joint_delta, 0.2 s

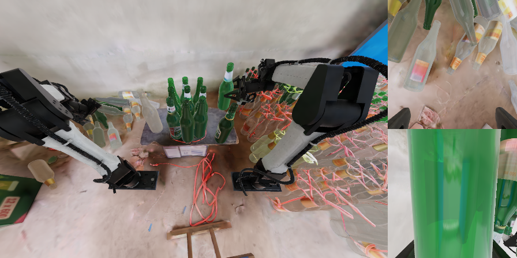R joints -5 104 81 -45 -65 104, 401 -164 428, 24 89 -39, -97 19 -15, 65. L joints 47 106 74 -30 13 -15, 332 580 313, 48 19 -86, 77 -55 31, 91. Camera -84 4 784, 56 1 -83, 1 -100 0

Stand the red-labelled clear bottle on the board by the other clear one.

R494556452535415533460 L499589544449457580501
